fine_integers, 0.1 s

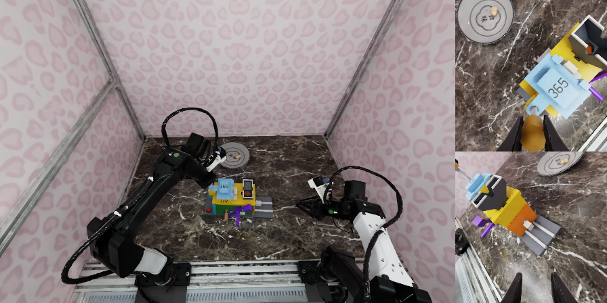R 204 -224 162, 44 72 -54, 57 -69 -45, 27. L 281 125 234, 31 -34 -89, -75 -66 -1, 23. Camera -140 64 874, 66 -1 -75, -2 -100 0
20429,-22446,16236,-22191,-5217,-8781,2729,28095,12479,23367,26229,-11956,6398,2310

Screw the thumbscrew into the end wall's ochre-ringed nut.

20428,-22443,16237,-22191,-5220,-8781,2756,28303,12379,22174,26232,-11989,6572,0
